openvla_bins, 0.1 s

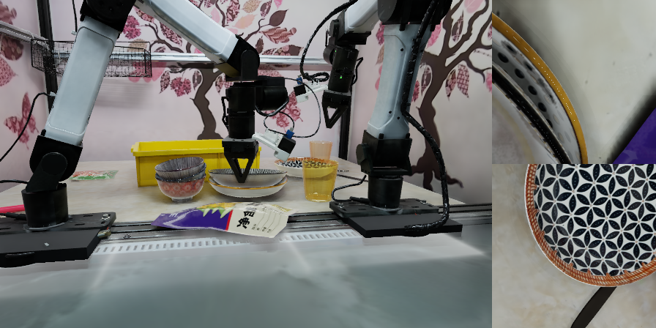R 234 -119 853, -12 89 44, 25 -41 88, 33. L -9 25 684, 1 96 27, -16 27 -95, 11. Camera 216, 0 -98 -18

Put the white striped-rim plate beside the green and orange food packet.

128 128 128 128 128 128 93 129 125 126 143 129 125 0
